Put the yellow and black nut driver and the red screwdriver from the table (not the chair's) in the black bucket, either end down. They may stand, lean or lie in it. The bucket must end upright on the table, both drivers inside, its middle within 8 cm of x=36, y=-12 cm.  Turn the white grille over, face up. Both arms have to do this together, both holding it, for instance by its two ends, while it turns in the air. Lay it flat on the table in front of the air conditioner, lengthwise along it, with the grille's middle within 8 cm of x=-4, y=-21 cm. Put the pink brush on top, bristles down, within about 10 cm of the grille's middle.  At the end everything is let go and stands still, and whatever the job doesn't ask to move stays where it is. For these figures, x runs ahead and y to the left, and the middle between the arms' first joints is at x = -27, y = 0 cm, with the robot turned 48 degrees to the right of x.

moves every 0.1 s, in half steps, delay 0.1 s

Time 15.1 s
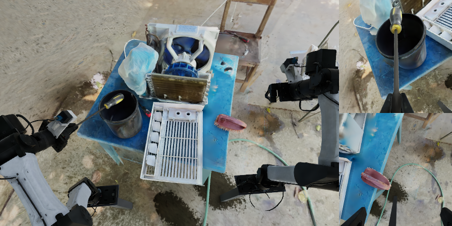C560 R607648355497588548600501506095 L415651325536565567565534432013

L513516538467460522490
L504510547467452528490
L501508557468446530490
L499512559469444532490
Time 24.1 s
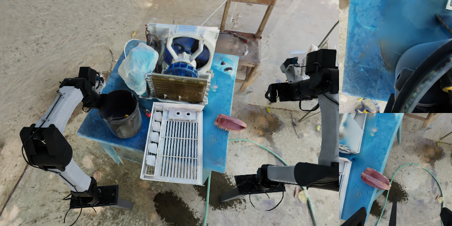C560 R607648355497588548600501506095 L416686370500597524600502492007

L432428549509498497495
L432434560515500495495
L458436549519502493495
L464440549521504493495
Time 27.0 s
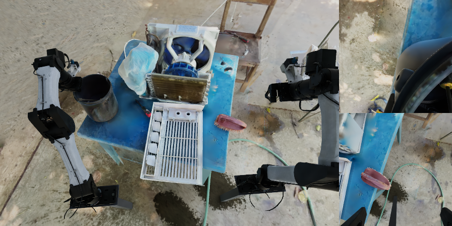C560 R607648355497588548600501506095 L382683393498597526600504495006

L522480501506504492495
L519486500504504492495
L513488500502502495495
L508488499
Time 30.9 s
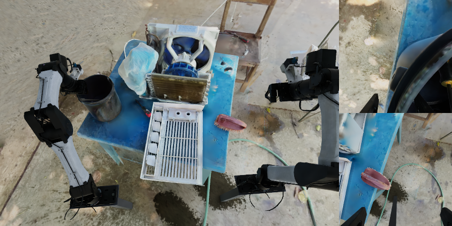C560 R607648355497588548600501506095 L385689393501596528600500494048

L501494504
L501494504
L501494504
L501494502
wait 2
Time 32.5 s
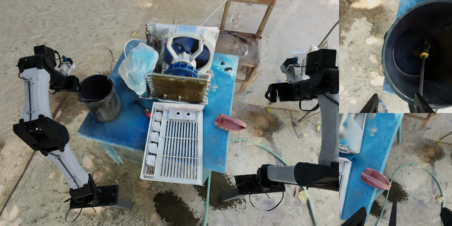C560 R607648355497588548600501506095 L390665377501594533600501495048

L559468456521496499509
L570488469515498499509
L574506474511498500505
L546508486509494501500
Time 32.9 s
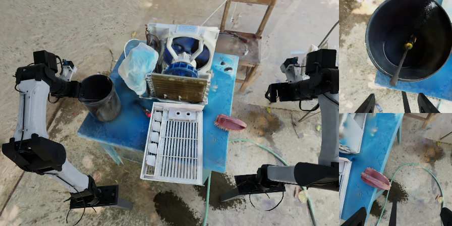C560 R607648355497588548600501506095 L402661368503592539600500494057

L543506485507494502508
L549504483510494503508
L562512472506494504500
L548508479505494502500
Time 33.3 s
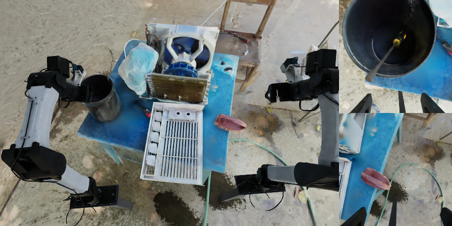C560 R607648355497588548600501506095 L412664364504592539600499492064

L544504480507492502507
L546510480507492502507
L561518468505494502500
L546510480505494502500
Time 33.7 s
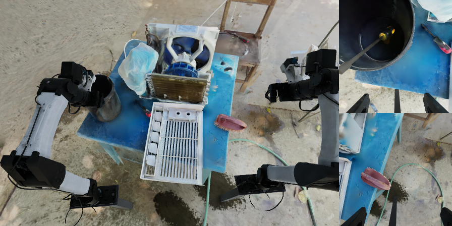C560 R607648355497588548600501506095 L422666359504592539600500491071

L542508481507492502508
L546512480508490504508
L561518468506492504500
L545510478505492502500
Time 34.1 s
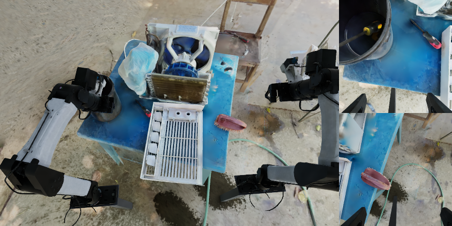C560 R607648355497588548600501506095 L432668354504592539599500489078

L538510482507490502507
L542516481507490502507
L560524471505492502500
L543516479505492502500
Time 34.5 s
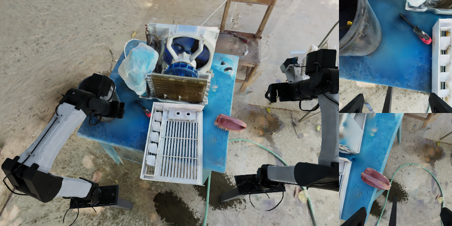C560 R607648355497588548600501506095 L442671349504592539599500488085

L536518483507490502505
L540524482507488502505
L555534475507492502500
L541524484507492502500
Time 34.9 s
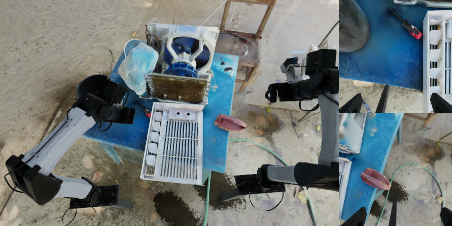C560 R607648355497588548600501506095 L452675345504592538599501488089

L536530488507490502500
L538538489507490502500
L553554482505492502500
L538544489503492503500
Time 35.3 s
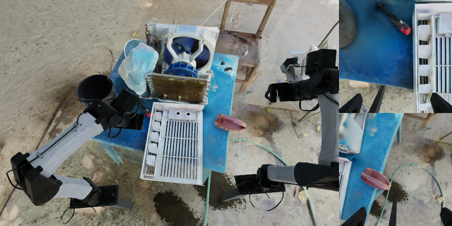C560 R607648355497588548600501506095 L460679340505592539599500487089

L536548494505490502500
L538552493505490502500
L544560487505492502500
L537550489505494502500
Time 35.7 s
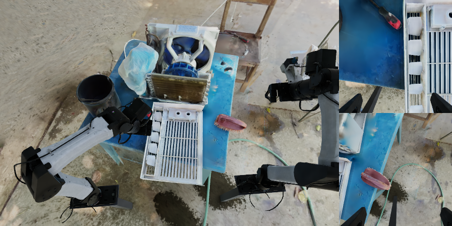C560 R607648355497588548600501506095 L468686337505592539599500487089

L528542495507492502500
L521536499507492502500
L521536499506494504500
L516538499506494504500
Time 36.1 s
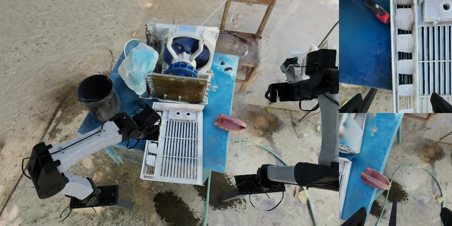C560 R607648355497588548600501506095 L474690335506592539599499488089

L510534499506494504500
L506528500506494504500
L504524501506494504500
L503526501504494505500
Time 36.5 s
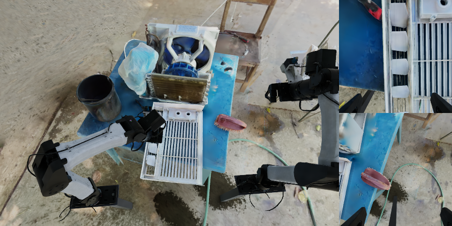C560 R607648355497588548600501506095 L477693334506592539599498488089

L502526499504496505500
L502526499505496507500
L497524499505496507500
L494520500505496507500
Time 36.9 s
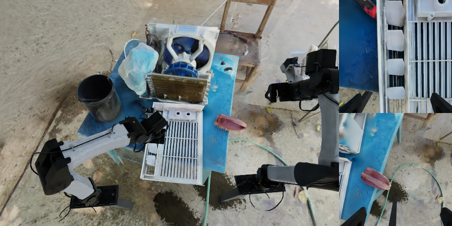C560 R607648355497588548600501506095 L479695333506592539599498488089

L489516504505496507500
L487514505505496507500
L486514503505496507500
L490514501502496506500
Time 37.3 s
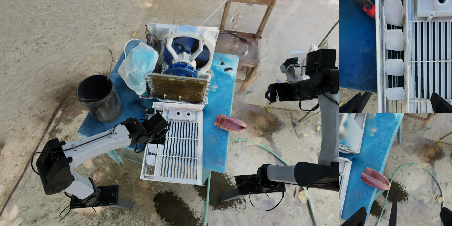C560 R607648355497588548600501506095 L478696334505591540599499489089

L494508502
L499504503
hold
hold
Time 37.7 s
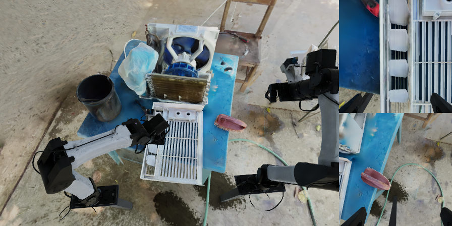C560 R607648355497588548600501506095 L478697334503591541600501491089

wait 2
R489506498503496508500 L501512502
R480512496505494513500 L501524508
R458522494507486527495 L503544516
R442522492513482538495 L504560524
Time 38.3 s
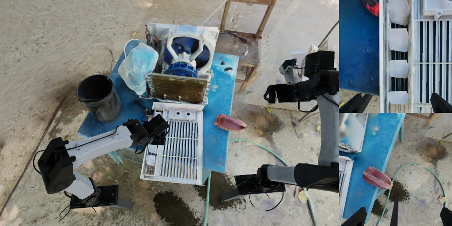C560 R605651354492588547600506508093 L478700334502591541600502491090

R432522492520478544494 L506564530
R424518495523474547500 L507560533
R421514498523472549495 L512546534502504495500
R420512502525470548500 L513538531504504494500
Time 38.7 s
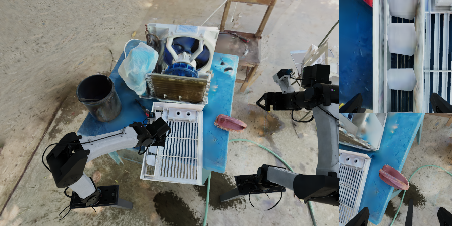C560 R595657350469582549595526516086 L478711337500592540600504491090

R420512502526470550495 L510522524502504495500
R420510500526470550500 L508510516501504496500
R421506498526472550495 L506500511501504496460
R421504498524472551500 L503500508499502496460
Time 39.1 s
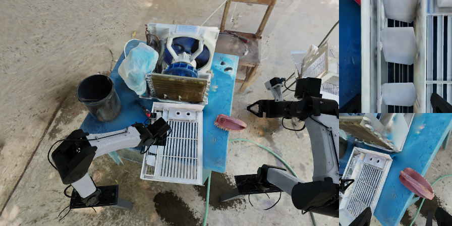C560 R585664349446568549584546529080 L479714340502591542600502491070

R420504496520472552495 L501488504499502498460
R418502495517472555500 L503476501499502496460
R415500492513472555500 L502454499499500496460
R413498488508472554500 L502430495499500496460
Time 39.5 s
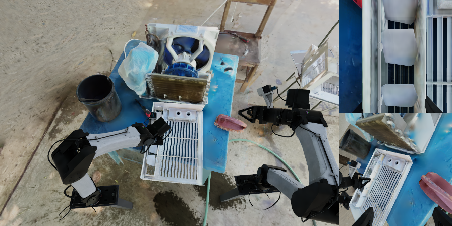C560 R575670347427551545568563538076 L479714340501591542600503491061

R418492488501472552500 L502406493499498496490
R421492487494472551500 L504388492502496493490
R425490486487474547495 L504370494504492488490
R427494485480474545495 L504360499509490484490
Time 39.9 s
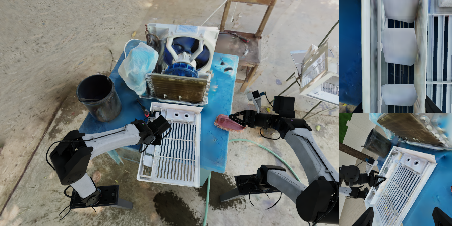C560 R563673345412535534547578541074 L475707337494593536599510490061

R433492483476474540500 L504352499512486479490
R440490485472474535500 L500348500516484478490
R457486487479480526500 L503374501516486478490
R461488486479482524500 L496378499514484480490
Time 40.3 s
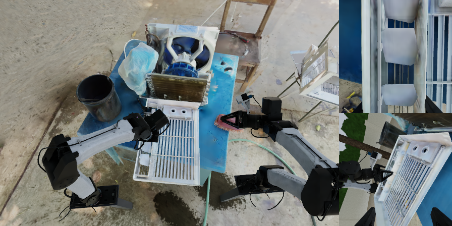C560 R554675343405524520529590532072 L472693335493593536599509495061

R460492482474480524500 L489378498515482482490
R464494483477482519500 L492386501515484482490
R465494485477482519500 L490380501516484480490
R469492483481484517500 L490384501518486479490
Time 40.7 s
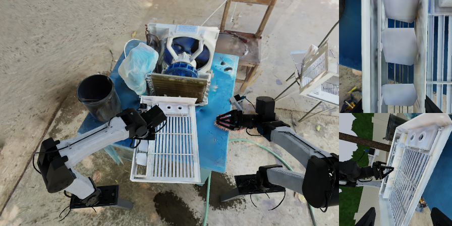C560 R549675342402518512520596521072 L469685333490593534599511500061

R471496483480482515500 L490390501517486481490
R473494484484484514500 L491398503517486481490
R481490488491488511500 L496412508517488481490
R480492486491488511500 L501426510519490481490
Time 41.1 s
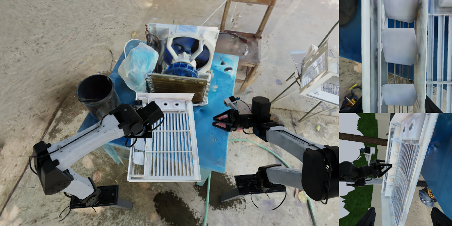C560 R545676340401513505513598511072 L466678331489593534599511503061

R478494486489486512500 L506436511518492479490
R476498485487486511500 L509438514518492479490
R480496484489486510500 L512438515520494478490
R482492485491488511500 L513438514520494478490
